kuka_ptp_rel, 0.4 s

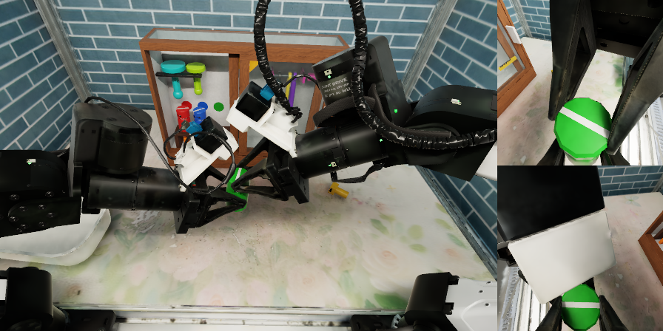R joints 51 60 53 -29 -26 -18, 143 -9 260, 12 84 -53, 99 -14 1, 33. L joints -59 54 34 -3 12 3, 141 3 219, 28 -87 -40, -95 -32 3, 34. Camera -118 -12 522, 74 -2 -68, 1 -100 3

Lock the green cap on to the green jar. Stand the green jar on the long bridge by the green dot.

R: PTP_REL {A1 -0.08, A2 0.06, A3 0.18, A4 -0.27, A5 -0.69, A6 -0.74}
R: GRIP(0.0)
L: PTP_REL {A1 0.15, A2 -0.03, A3 0.23, A4 -0.56, A5 0.36, A6 0.25}
L: GRIP(0.0)
